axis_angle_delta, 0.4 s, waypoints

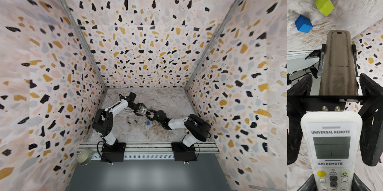R 284 12 132, 61 74 -28, 76 -45 48, 48. L 268 37 173, -14 -80 -58, 76 -46 45, 75. Camera -139 49 877, 66 -1 -75, -1 -100 0

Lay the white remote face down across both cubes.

right position: 0.0 0.0 0.0; rotation: -0.02 0.24 -0.97 0.2; gripper: 0.5
left position: 0.3 0.3 0.4; rotation: 0.16 -0.93 0.34 3.0; gripper: 7.3
